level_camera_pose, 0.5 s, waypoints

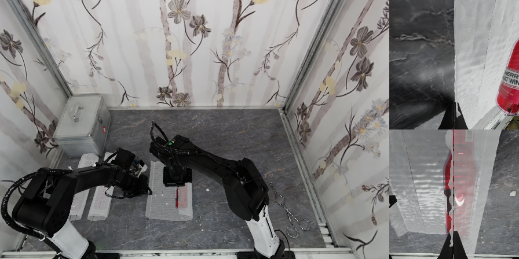R -55 798 370, 0 100 -3, 100 0 4, 2. L -180 876 374, 57 82 1, 82 -57 3, 2. Camera 891, 1 78 63, 100 -1 0
R486699343500600497600500504002 L455719344557582501582443503002

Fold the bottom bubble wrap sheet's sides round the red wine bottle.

R479703344501600499600499502046 L457717344572569502569428502000
